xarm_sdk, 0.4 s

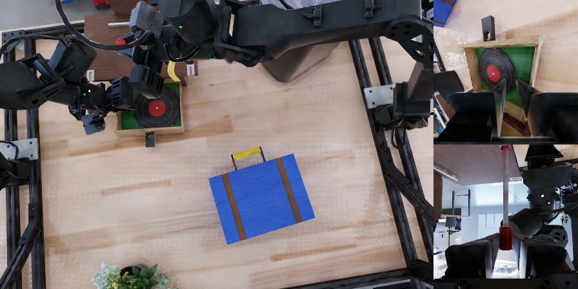R 166 124 231, 29 88 -37, -95 32 0, 17. L 121 178 41, -5 -55 -84, 7 83 -55, 19. Camera -121 -3 697, 17 -3 -98, -15 -99 0
right.set_servo_cartesian([165.7, 124.1, 231.4, 179.5, 68.2, -109.0])
right.set_gripper_position(176)
left.set_servo_cartesian([120.6, 178.2, 41.2, -146.7, 0.0, 175.2])
left.set_gripper_position(202)

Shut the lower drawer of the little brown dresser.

right.set_servo_cartesian([165.8, 124.0, 231.5, 179.5, 68.2, -109.0])
right.set_gripper_position(76)
left.set_servo_cartesian([121.6, 181.6, 41.8, -147.4, 0.2, 175.5])
left.set_gripper_position(260)
